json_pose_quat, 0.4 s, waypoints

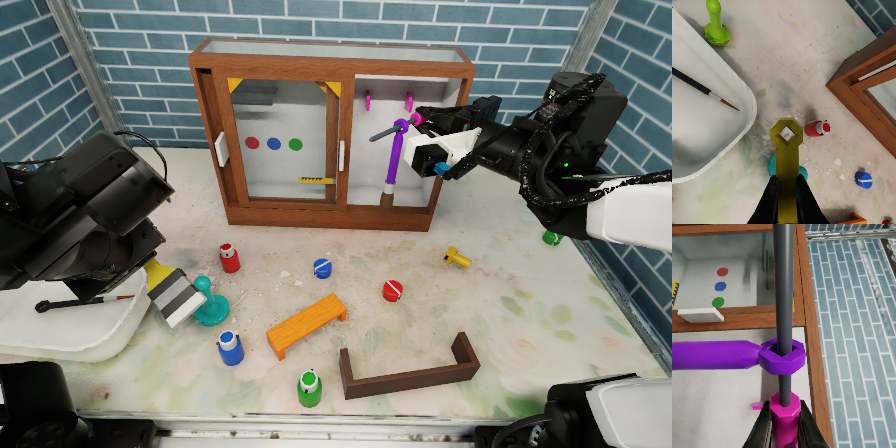R 354 -141 301, 70 71 -1, 3 -2 100, 18. L 189 242 181, 65 15 -75, 59 -72 37, 15. Camera -118 -12 522, 74 -2 -68, 1 -100 3
{"right": {"position": [0.354, -0.141, 0.301], "rotation": [0.255, 0.281, 0.652, 0.657], "gripper": 0.018}, "left": {"position": [0.189, 0.242, 0.181], "rotation": [0.062, 0.857, 0.372, 0.350], "gripper": 0.015}}

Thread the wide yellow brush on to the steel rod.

{"right": {"gripper": 0.004}, "left": {"position": [0.206, 0.187, 0.224], "rotation": [0.135, 0.822, 0.260, 0.488], "gripper": 0.000}}
